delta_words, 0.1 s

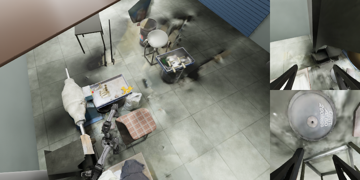R -377 2227 328, 4 100 -2, 8 2 100, 92. L -499 1656 -85, -83 56 -7, -11 -3 99, 92. Camera 1960, 0 88 48, 100 0 0

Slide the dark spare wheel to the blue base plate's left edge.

R right 9 down 13 away 2 tipaway 1 tipright 2 L right 0
